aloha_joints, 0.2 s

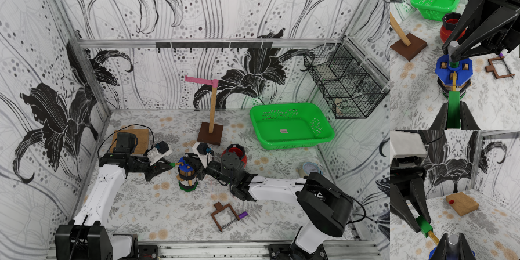R joints 51 95 48 43 -9 0, 289 95 223, 49 86 -8, 87 -50 0, 16. L joints -2 72 55 -47 52 56, 265 170 205, 27 -77 -57, -94 -33 0, 13. Camera -143 68 919, 63 0 -78, -1 -100 0
[-0.038, 1.248, 0.968, -0.822, 0.899, 0.969, 0.15, 0.884, 1.667, 0.839, 0.750, -0.158, -0.001, 0.18]

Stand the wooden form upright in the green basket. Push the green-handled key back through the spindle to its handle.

[-0.055, 1.271, 0.992, -0.820, 0.898, 0.971, 0.00, 0.884, 1.667, 0.839, 0.750, -0.158, -0.001, 0.00]
